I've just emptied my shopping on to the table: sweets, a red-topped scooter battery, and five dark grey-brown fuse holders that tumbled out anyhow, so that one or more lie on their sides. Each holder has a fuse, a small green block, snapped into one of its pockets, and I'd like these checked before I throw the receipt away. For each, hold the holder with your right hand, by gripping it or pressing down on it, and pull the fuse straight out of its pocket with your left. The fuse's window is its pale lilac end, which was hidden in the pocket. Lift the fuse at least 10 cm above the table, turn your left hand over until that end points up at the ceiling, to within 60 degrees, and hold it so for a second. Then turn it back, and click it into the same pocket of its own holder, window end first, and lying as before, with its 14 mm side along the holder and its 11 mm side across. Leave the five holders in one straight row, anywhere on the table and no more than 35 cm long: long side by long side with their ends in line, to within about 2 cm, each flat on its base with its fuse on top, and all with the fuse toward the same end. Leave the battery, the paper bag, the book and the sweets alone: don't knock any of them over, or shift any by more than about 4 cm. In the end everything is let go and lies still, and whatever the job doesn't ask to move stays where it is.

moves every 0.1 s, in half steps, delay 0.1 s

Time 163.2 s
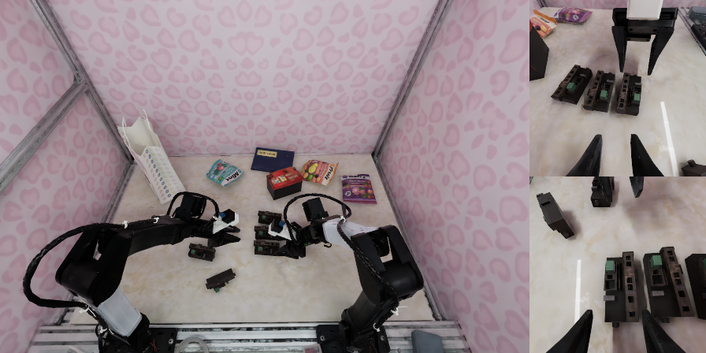C549 R506700347425566501506504600052 L470699360582555512516498401032

R410436462509474494500 L383482572501444504500
R379458433507460490500 L419482548501462504500
R368468424506456489500 L447484529503476503500
R363472424506454489505 L473486515504488504500
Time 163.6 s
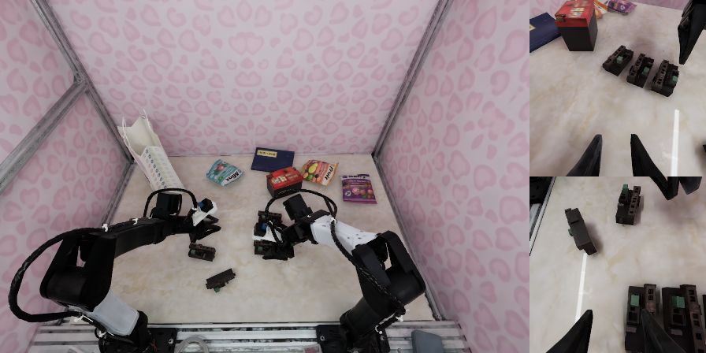C549 R490695337432572488486502599052 L455698368578556529537497407032

R360478424506454489505 L483486508504492504500
R371484433506458492505 L486486508504492504500
R381488440506460497500 L486486508504492504500
R410490459504472504500 L486488508503492503500
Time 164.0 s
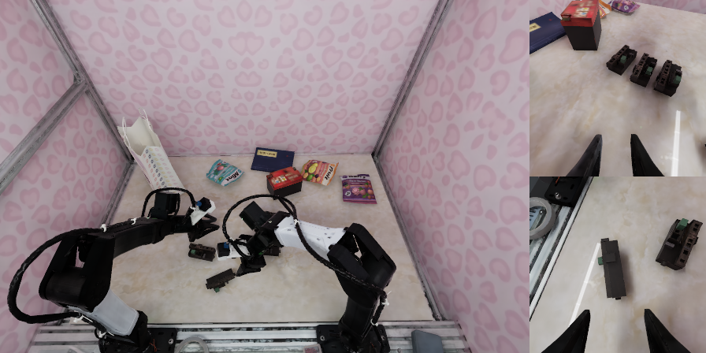C549 R467697324444578472460504591058 L455697368577556529537497407032

R431490472503480509500 L486488508503492503500
R458482488503488511500 L489490505503494503500
R466472499504492513500 L491496503
R472468502503494514500 L496502499
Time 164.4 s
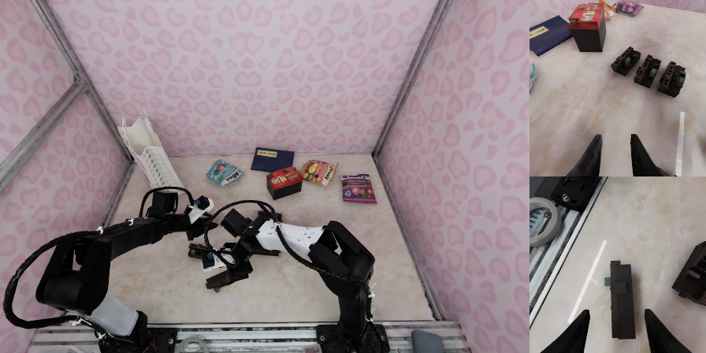C549 R464699321447579469456505590058 L454695370576556533540500408032

R473468501503494514500 L497504497
R473468501503494514500 L500504497
R475470500503494514500
R476472498501494513500
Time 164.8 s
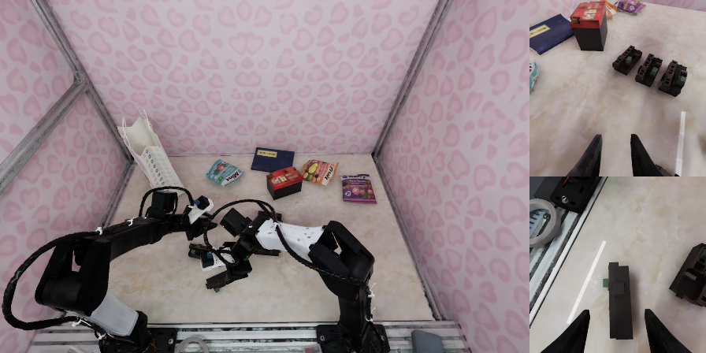C549 R463697322446578470456503590058 L453696369575557533540499408032

R482480495501494510500
R487486496500496508500
R493490496500498506500
R496494499
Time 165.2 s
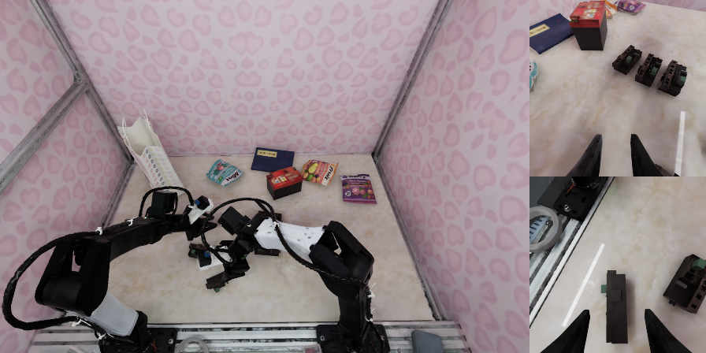C549 R461696322444577470454501589058 L453696369575557533540499409032

R499496499
hold
hold
hold
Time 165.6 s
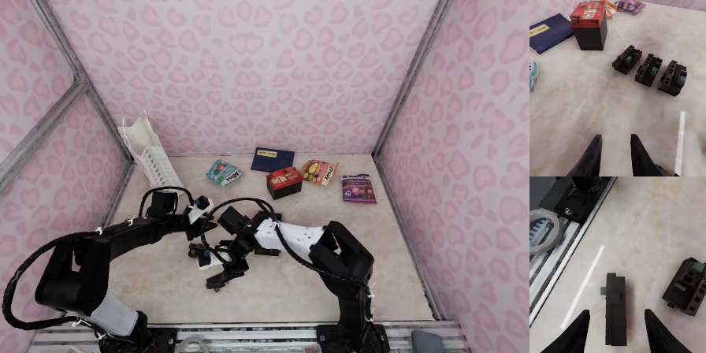C549 R461695322443576469454501589058 L453696369575557533540499409032

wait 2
R496510501501498504500
R489520505504498510500
R493542504503498509500
R499560501501498504500
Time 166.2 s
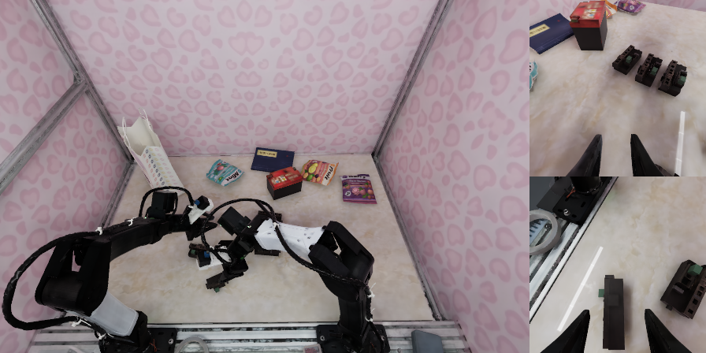C549 R460697322440575470453498588058 L453696369575557533540499409032

R506562500499498499500
R513560499496500493500
R511540500496500493500
R510526502
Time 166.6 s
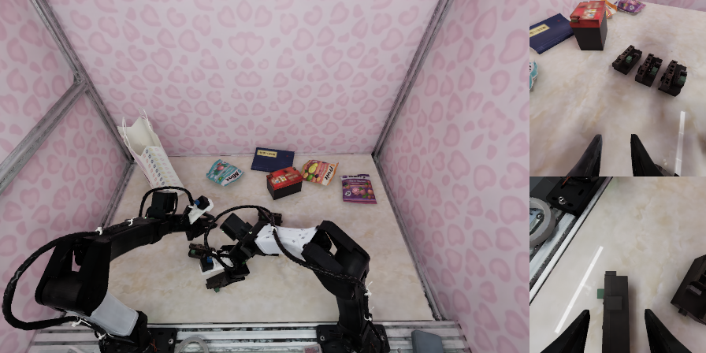C549 R461703321441575469452499588058 L453696369575557533540499409032

R507520504
R507520504
R506520503
R506520503
R506518500
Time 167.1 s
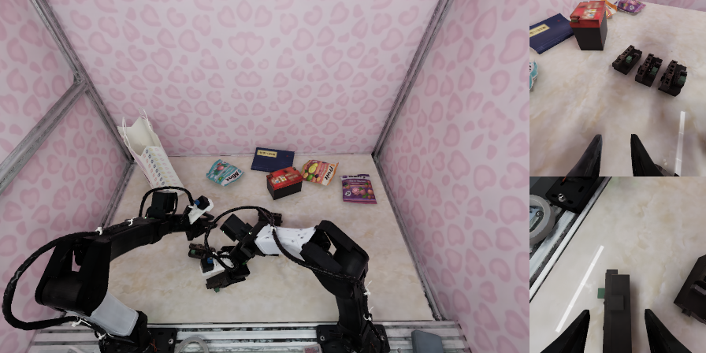C549 R461704321442575469452500588058 L453696369575557533540499409032

R504510501
R503504500
hold
R503502500
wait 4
R501500501500502500460
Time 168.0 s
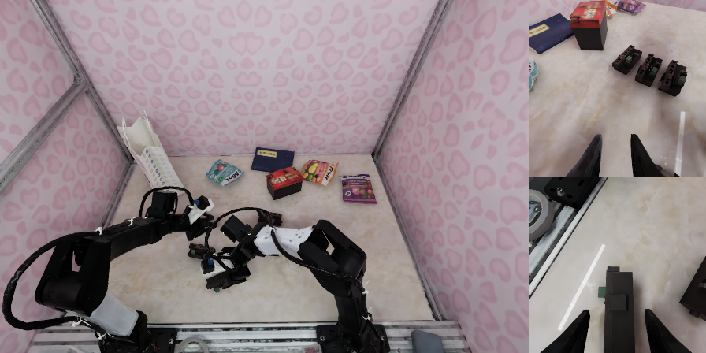C549 R461706320443576468452501588058 L453696369575557533540499409032

R501500501500502500460
R500500500500502500461
R500500500500500500474
R500500500500500500474
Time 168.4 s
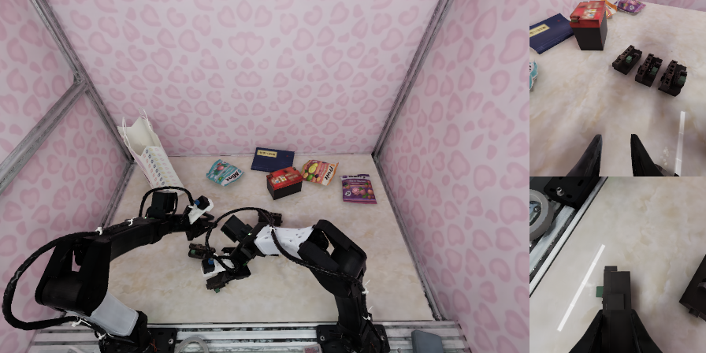C549 R461706321443575468452501588027 L453696369575557533540499409032

R500500500500500500474
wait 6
R509476492494502494490
R519452482487502490490
R520418478479508490490
R517388480475512494490
R531388481453530495490
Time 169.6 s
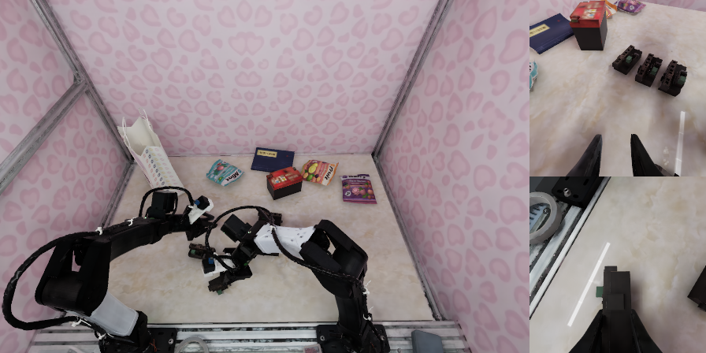C549 R464699319446576464456511589027 L453696369575557533540499409032

R551404478432546493490
R580436473411560486490
R595458466401564482490
R584482472413556487490
